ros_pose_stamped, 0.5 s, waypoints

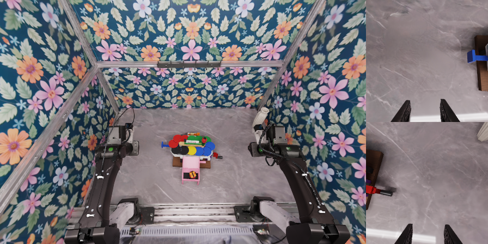R 264 -306 204, 55 5 -83, 8 -100 0, 36. L 272 309 218, 59 -3 -81, -5 -100 0, 35. Camera -119 62 883, 64 -1 -77, -1 -100 0
right_pose: {position: {x: 0.2645, y: -0.3056, z: 0.2036}, orientation: {x: -0.957, y: -0.038, z: -0.288, w: 0.013}}
right_gripper: {position: 0.0356}
left_pose: {position: {x: 0.2719, y: 0.3086, z: 0.2180}, orientation: {x: 0.951, y: -0.022, z: 0.308, w: 0.008}}
left_gripper: {position: 0.0350}

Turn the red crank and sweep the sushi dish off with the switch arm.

right_pose: {position: {x: 0.2687, y: -0.3111, z: 0.2100}, orientation: {x: -0.954, y: -0.004, z: -0.300, w: 0.003}}
left_pose: {position: {x: 0.2690, y: 0.3143, z: 0.2122}, orientation: {x: 0.955, y: 0.000, z: 0.298, w: 0.001}}
left_gripper: {position: 0.0356}
